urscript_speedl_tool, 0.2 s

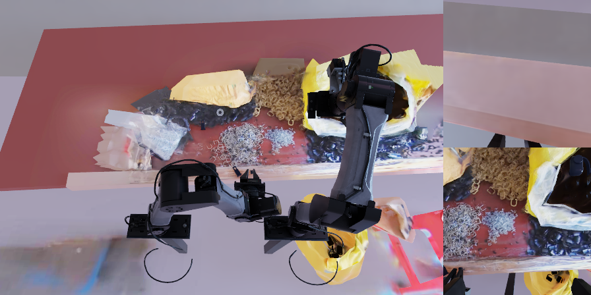R 293 634 451, 2 88 48, 100 -1 -1, 92. L 101 910 363, 13 41 90, -99 12 9, 19. Camera 939, 0 89 46, 100 0 0

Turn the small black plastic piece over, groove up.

speedl(in_tool([0.000, 0.000, 0.000, 0.00, 0.00, 0.00]), a=5) # right
rq_move(0) # right
speedl(in_tool([-0.080, -0.002, -0.037, 0.00, 0.02, 0.01]), a=5) # left
rq_move(204) # left
